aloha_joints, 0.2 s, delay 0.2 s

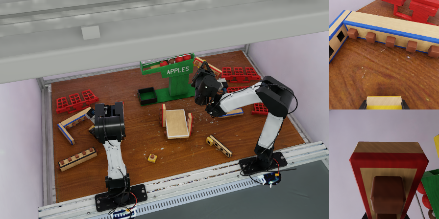R joints 48 91 46 60 67 97, 368 -141 285, 93 -36 10, 22 28 -93, 31. L joints -7 99 28 28 -40 -32, 356 370 28, 64 57 -52, 67 -74 1, 30. Camera -598 311 1164, 65 -19 -74, -27 -96 1
[-0.126, 1.725, 0.485, 0.492, -0.705, -0.550, 0.33, 0.845, 1.582, 0.794, 1.042, 1.177, 1.698, 0.34]

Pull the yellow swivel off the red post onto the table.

[-0.126, 1.728, 0.485, 0.490, -0.730, -0.547, 0.00, 0.845, 1.582, 0.794, 1.042, 1.177, 1.698, 0.00]
